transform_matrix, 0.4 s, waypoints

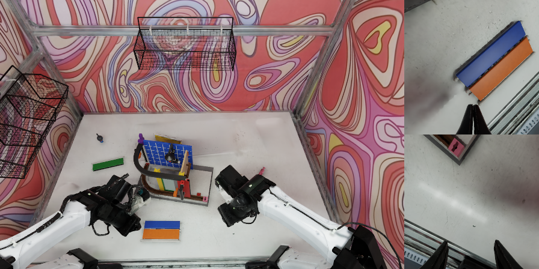R 159 -161 102, 10 15 -98, 48 -87 -8, 52. L 140 165 54, 0 -36 -93, -62 -74 28, 0. Camera -120 -59 872, 64 -1 -77, -1 -100 0
right matrix: 0.870 0.484 0.096 0.159 0.468 -0.871 0.145 -0.161 0.154 -0.082 -0.985 0.102; gripper: 0.052
left matrix: 0.788 -0.615 0.000 0.140 -0.574 -0.735 -0.361 0.165 0.222 0.284 -0.933 0.054; gripper: 0.000

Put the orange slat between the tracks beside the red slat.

right matrix: 0.618 0.782 0.083 0.156 0.767 -0.623 0.154 -0.186 0.173 -0.032 -0.984 0.123; gripper: 0.055
left matrix: 0.475 -0.880 0.026 0.153 -0.821 -0.454 -0.346 0.170 0.316 0.143 -0.938 0.061
